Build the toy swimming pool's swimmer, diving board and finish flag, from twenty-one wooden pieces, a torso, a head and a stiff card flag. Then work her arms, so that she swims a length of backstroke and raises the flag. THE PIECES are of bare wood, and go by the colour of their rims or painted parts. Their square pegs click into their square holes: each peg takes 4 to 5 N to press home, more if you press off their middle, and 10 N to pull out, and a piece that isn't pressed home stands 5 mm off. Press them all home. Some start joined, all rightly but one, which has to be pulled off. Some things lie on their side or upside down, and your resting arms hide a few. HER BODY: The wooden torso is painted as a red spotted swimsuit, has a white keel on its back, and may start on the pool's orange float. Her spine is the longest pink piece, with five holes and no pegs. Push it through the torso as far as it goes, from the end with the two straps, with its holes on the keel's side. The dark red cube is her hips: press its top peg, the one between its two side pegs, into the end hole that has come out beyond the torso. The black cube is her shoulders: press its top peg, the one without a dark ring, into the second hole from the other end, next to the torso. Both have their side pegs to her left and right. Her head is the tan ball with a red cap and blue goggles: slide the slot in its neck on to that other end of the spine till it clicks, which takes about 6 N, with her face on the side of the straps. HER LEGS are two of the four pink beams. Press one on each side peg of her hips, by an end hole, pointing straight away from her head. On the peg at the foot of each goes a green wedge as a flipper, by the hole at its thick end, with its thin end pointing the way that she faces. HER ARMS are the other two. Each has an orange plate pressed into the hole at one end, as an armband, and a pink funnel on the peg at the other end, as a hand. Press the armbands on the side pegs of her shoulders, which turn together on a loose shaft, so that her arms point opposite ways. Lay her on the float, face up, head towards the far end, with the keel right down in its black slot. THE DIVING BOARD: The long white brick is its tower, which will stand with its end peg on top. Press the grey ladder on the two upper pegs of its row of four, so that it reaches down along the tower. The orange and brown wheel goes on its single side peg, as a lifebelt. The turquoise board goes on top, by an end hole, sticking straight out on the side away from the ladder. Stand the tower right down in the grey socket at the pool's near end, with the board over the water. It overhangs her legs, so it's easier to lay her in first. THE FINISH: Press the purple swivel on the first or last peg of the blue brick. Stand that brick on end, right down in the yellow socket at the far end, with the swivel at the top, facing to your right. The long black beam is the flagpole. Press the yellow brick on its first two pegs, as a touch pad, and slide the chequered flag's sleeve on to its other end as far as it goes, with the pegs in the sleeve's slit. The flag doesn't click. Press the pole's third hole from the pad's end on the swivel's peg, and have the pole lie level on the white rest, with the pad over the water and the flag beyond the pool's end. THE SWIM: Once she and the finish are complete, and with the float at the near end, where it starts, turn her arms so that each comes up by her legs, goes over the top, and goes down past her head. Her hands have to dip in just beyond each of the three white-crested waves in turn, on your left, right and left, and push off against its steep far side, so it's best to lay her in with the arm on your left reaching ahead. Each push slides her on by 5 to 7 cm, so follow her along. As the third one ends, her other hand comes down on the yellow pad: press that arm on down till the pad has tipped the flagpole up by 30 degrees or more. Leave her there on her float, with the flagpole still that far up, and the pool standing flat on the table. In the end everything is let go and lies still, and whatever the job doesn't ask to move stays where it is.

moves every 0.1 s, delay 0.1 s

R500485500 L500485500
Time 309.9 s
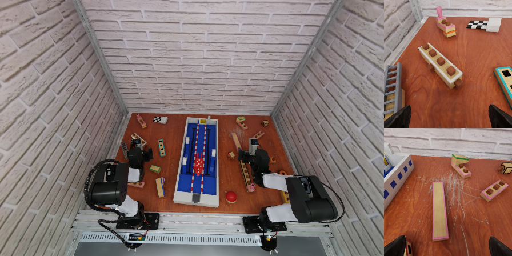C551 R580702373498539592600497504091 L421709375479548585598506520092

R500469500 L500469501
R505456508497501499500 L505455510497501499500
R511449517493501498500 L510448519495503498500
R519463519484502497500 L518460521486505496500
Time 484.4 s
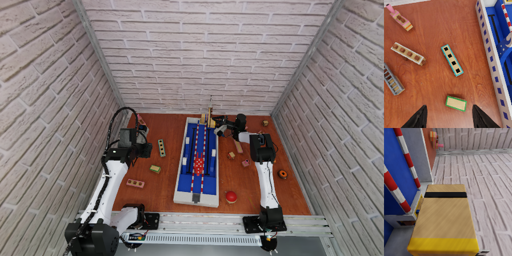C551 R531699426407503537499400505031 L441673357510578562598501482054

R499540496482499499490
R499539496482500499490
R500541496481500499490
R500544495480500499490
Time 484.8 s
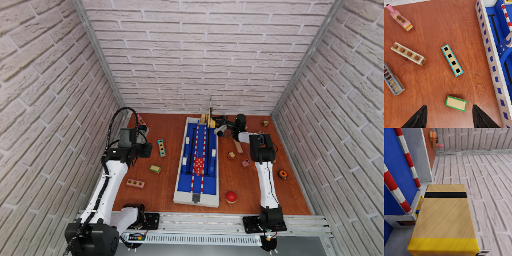C551 R531699426407503536499400505031 L441673357510578562598501482054

R500547495479500499490
R500547495479500499490
R500546495478500499490
R500546495478500499490
R500546495478500499490
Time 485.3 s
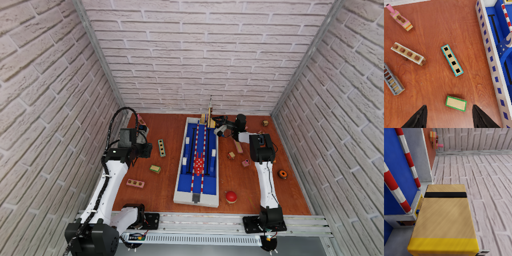C551 R531699426407503536499400504031 L441673357510578562598501482054

R500546495478500499490
R500546495478500499490
R500546495478500499490
R500546495478500499490
R500534496483500499490
R500523497489500499490
R499511499494500500490
R499500500499499500490
hold
R500502500
R500502500498499500515
R499502500498499500515
R499502500498499500513
R499502500
R499502500
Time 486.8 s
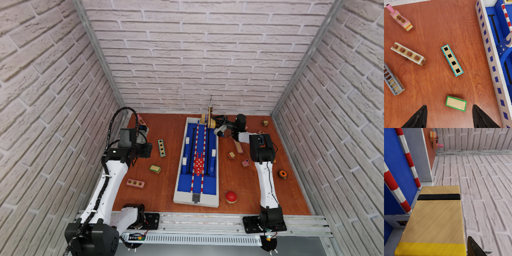C551 R531699426407503536499400504044 L441673357510578562598501482054

R499502500
R506502497 L502505499498508503500
R514502495 L503511497496516507500
R522501490 L505518495494526511500
R530501486 L507524493491533513500
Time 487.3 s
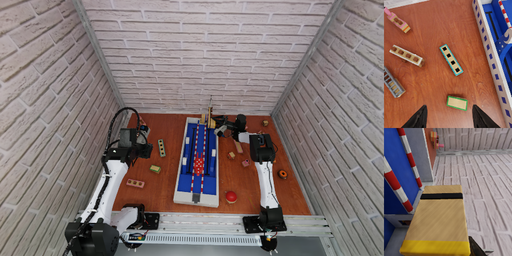C551 R533701426407504537498400507044 L442675356513579559596506472054

R534493485 L507526491491537515500
R534490484 L508526490491540515500
R529485484502498500500 L509523490492541515500
R523480484503497500500 L508521490492541515500
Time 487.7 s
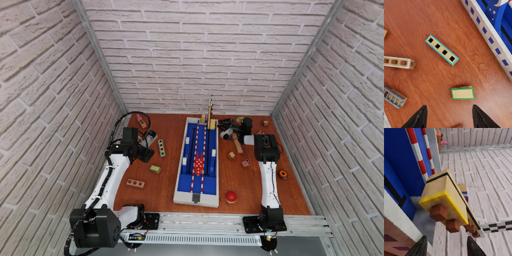C551 R544705422408505538499400510044 L443684354518587545579515440054

R519476485504497500500 L508519490492541515500
R516469487506496500500 L508517491492542514500
R513464489508496500500 L508518491492542514500
R511463490508497499500 L508520490491542515500
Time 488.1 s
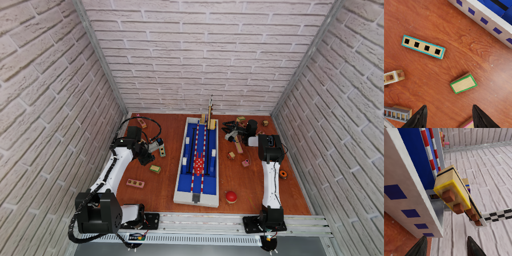C551 R550705420408505538500401513044 L445692351519593530548518414054

R510465490507497499500 L506520489491541515500
R509467490507497499500 L504520489491541516500
R508470491506497500500 L502520489491540516500
R507473491504497500500 L501520489491539516500
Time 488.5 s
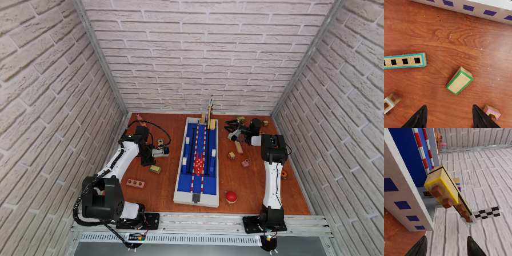C551 R554701419407504538499400509044 L448699349514598516508515402054

R506474491504498500500 L500518490491535515500
R505472491504498500500 L499515490492531514500
R504470492505498500500 L498513492493525511500
R504471493505498500500 L497511493493520509500
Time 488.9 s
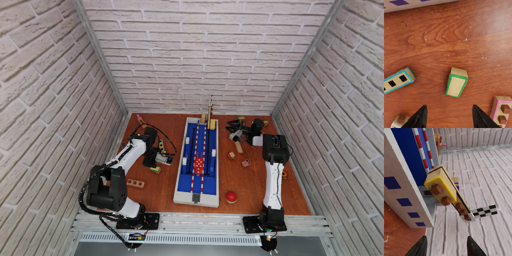C551 R555700417407504537499400510044 L449705347505600509475509404054

R504472493504498500500 L496511493494515507500
R504473493504498500500 L497512493494512505500
R503474493504498500500 L498512494495508504500
R503475493504498499500 L498514493495505503500
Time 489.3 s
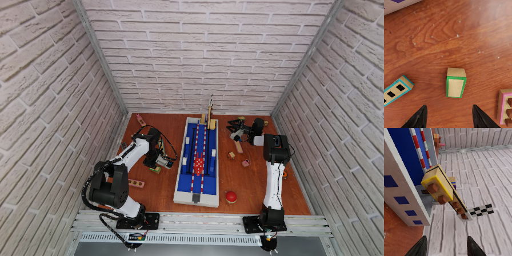C551 R556699417407504538499400509044 L448707347501600507463507407054

R503475493503498499500 L498515492494503502500
R503476493503498500500 L497513492494502502500
R503476493504498500500 L498512493495502501500
R502477493504498500500 L498511492495502501500
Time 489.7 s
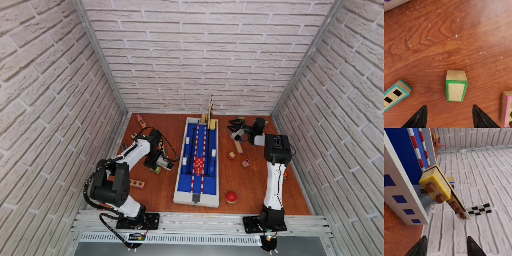C551 R557698417407504537499400509044 L448710347500600507462506408054

R502477493504498500500 L498509492495501501500
R501477494504498500500 L498507492495501501500
R501476494504498500500 L498506492495501501500
R500476494504498500500 L498506491494501501500
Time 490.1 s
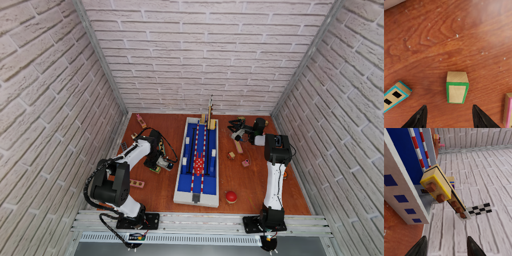C551 R557698417407504537499400510044 L448711347500600507461507408054

R501476494504498500500 L498506491494501501500
R501476494504498500500 L498505491494501501500
R501476494504498500500 L498505491494501501500
R501476494504498500500 L498505491494501501500
R501476495504498500500 L498505491494501501500
R500478496504498500500 L498505491494501501500
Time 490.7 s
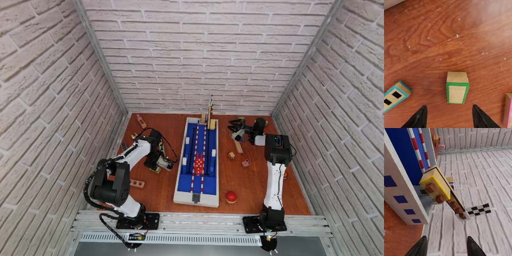C551 R558696416407504536499400508044 L448711347500600507461506408054

R500486497 L498504491495501501500
R499494498 L498502493496501501500
R500496498 L499501495
R500496499 L499500496
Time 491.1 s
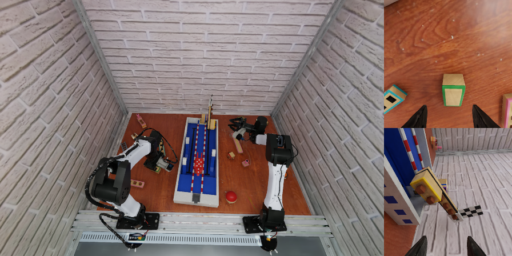C551 R558693416407503536499400506044 L448712346499600504461503408054

R500496499 L499500497
R500496499 L499500497
R500496499 L499500497
R500497499 L499500497
R500497499 L499500497
R500497499 L499500497
R500497499 L499500497
R500497499 L499500498
R500497499
R500497499
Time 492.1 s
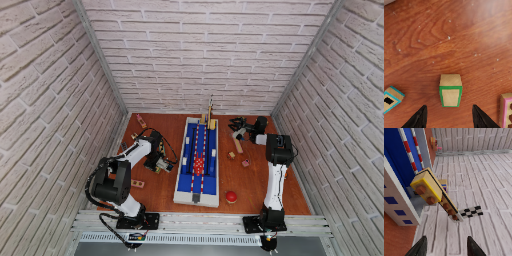C551 R558693415407503535499400507044 L448712345499600502460502408054

R500497500
R500497500
R500498500
hold
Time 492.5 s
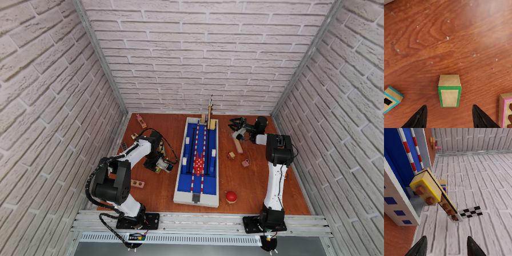C551 R557692415407503535499400506044 L448712345499600502460501408054

hold
L500506500
L500512500
L500516500
L500514500
L500511502
L500510503
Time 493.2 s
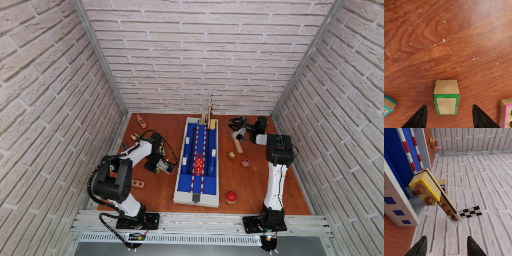C551 R557692415407503535499400506044 L448716344498600501460500408054

L500511502
L501513501
L501512502
L501511502
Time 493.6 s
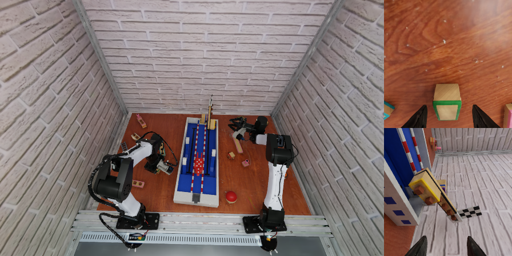C551 R557692415407503535499400506044 L448719344498600501460500408054

L500508502
L500505502
L500504502
L500503501
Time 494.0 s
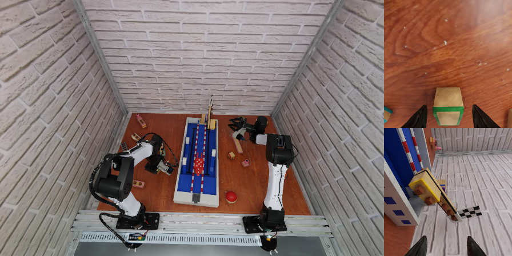C551 R557692415407503535499400506044 L448720345498600501460501408054

L500503501
L500503500
L500503500
L500503500
L500503500
L500503500
L500502500
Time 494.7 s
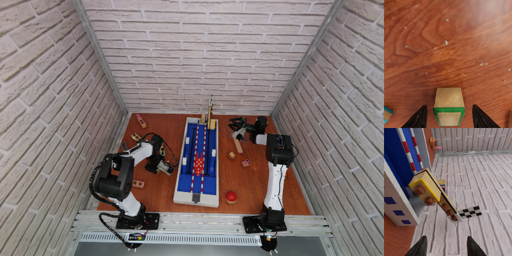C551 R557692415407503535499400506044 L448720345498600502460501408054

hold
hold
hold
hold
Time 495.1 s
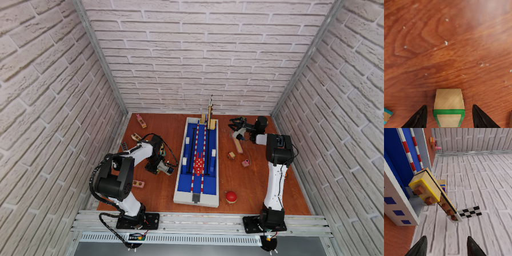C551 R557692415407503535499400506044 L448720345499600502460501408054

L500500500499500500460
L500500500499500500460
L501500500499500500465
L501500500500501500470
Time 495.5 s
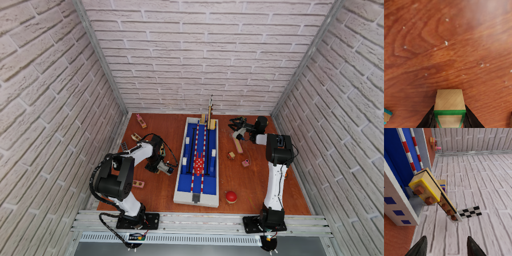C551 R557692415407503535499400506044 L448721345499600502460501408031

L500500500500500500470
L500500500500500500470
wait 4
L500483500
L499466500500499500490
L493455496501489500490
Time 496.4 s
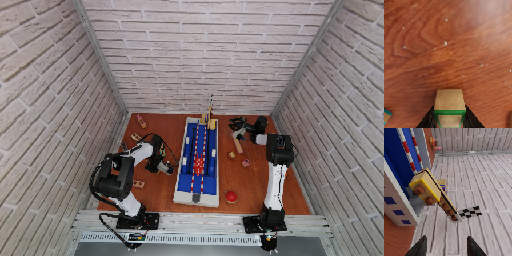C551 R557692415407503535499400506044 L448719344498600500460500408031

L487448494504480499490
L480456485504470499490
L476465481503464498490
L477473481503461498490
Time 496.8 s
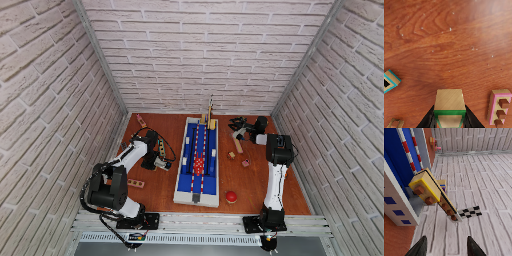C551 R557692415407503535499400506044 L443706343499600506481506402031

L477479480503459498490
L477484479503458498490
L477486479504458498490
L476488481505458498490
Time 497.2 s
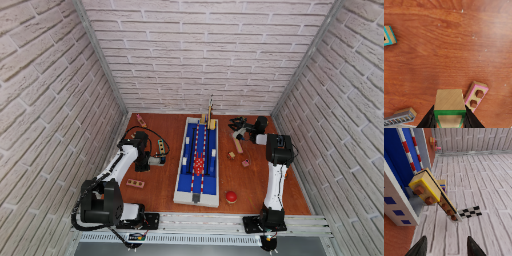C551 R557692415407503535499400506044 L435701338497599510520510403031

L476490482505458498490
L476493483505458498490
L477495484506458498490
L477497484506458498490
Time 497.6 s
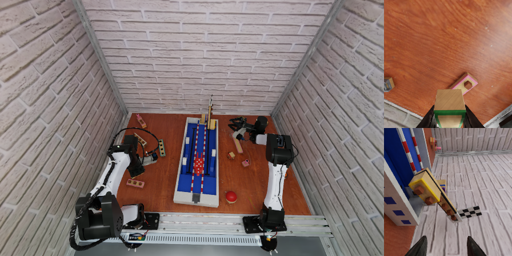C551 R557692415407503535499400506044 L428699333494599513557513419031

L476499485507458498490
L476501487507459499490
L476504488507460499490
L479505493507465500490
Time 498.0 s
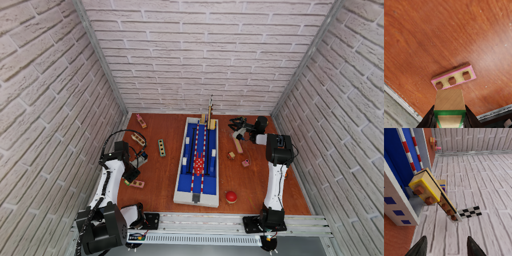C551 R557692415407503535499400506044 L420701327491599512585514449031

L480505496508468500490
L484506500508476501490
L486507503508480502490
L489507506507486502490
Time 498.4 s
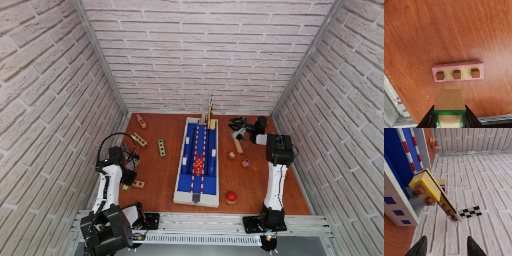C551 R557692415407503535499400506044 L416705323489599512595514473031

L490507508506490502490
L490506509506493502490
L491506509505495502490
L493505509505496502490
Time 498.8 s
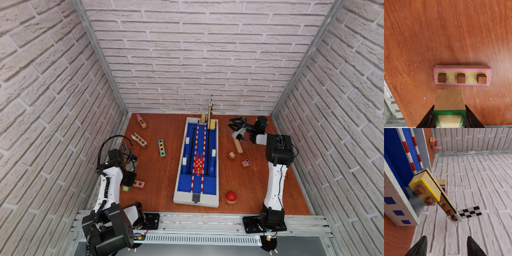C551 R557692415407503535499400506044 L415709324488599512597514479031

L494503509504497502490
L494502509504497502490
L494502508504498502490
L495501507504498502490
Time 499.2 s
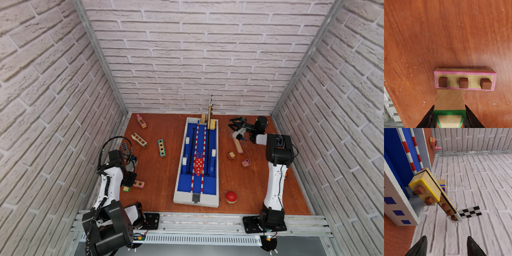C551 R557692415407503535499400506044 L414711324488598513597514480031

L495499506504498502490
L495497507504498502490
L495497506503498502490
L496497506503498502490
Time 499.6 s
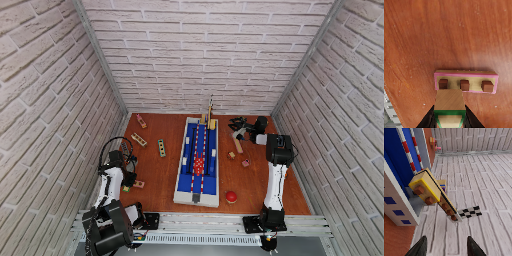C551 R557692415407503535499400506044 L414711325488598514597515480031

L496497505503498502490
L496497505503498502490
L496497505503498502490
L496497505503498502490
L496497505503498502490
L496497506503498501490
L497497505503498501490
L498497504
L498497503
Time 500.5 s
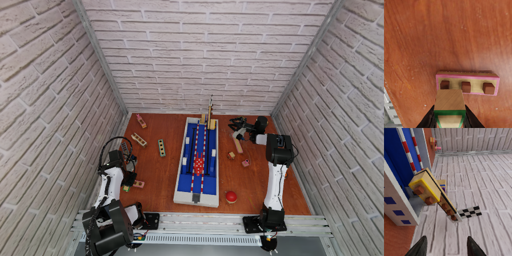C551 R557692415407503535499400506044 L414711325487598515597515482031

L498497503
L498497503
L498497503
L498497503
L498498503
L498498502
L498498502
L499498501
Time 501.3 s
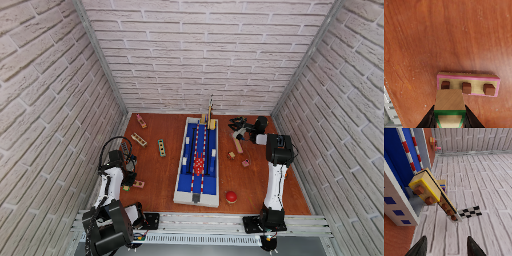C551 R557692415407503535499400506044 L414711326487598515597516482031

L499498501
L499498501
L499498501
L498500501
L497503501501500502490
L497505502
L498507501
L499505501
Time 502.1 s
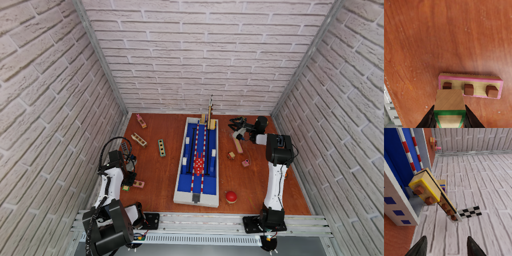C551 R557692415407503535499400506044 L413712326486598516597517483031

L499504501
L500503500
L500503500
L501503499
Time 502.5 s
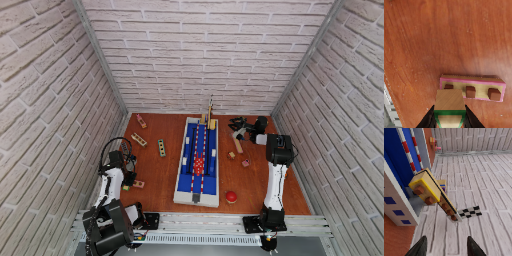C551 R558692415407503535499400506044 L413712327485597517597518483031

L501503499
L501503499
L501503499
L501503499
L500503499
L500502499
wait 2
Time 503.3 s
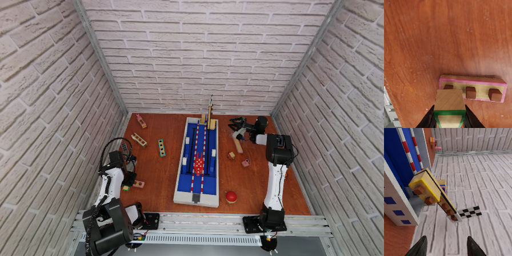C551 R558692415407503535499400506044 L413713326485598516597518483031

hold
L500502500
L501503500
L500504500
L500505501
L500504501
L500503501
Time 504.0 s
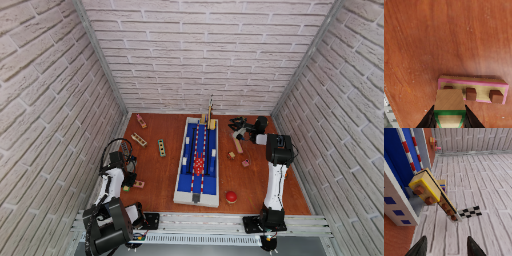C551 R558692415407503535499400506044 L413714326485598516597517483031

L500502501
L500503501
L500503501
L500503501
L500503501
L500503500
L500503501
L500503500
L500503500
L500503501
L500503501500500499490
L500504500
L500504501
L500504502
L499504503
L498503504
L497503506
L496502507
L495501508
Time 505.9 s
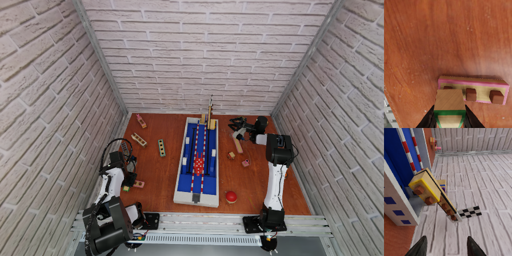C551 R558692415407503535499400506044 L413714326486598515597517483031

L495501509
L494501510
L494501510503500501490
L493502511500500499490
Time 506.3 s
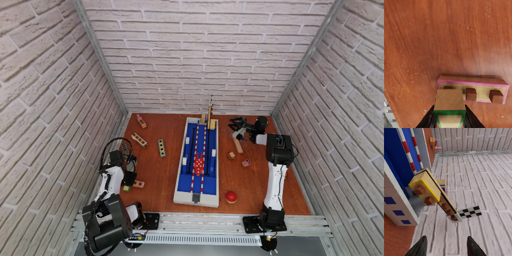C551 R558692415407503535499400506044 L413714326487598513597516483031

L493503511497500497490
L492503512495500495490
L493504513494500494490
L493506512493501494490
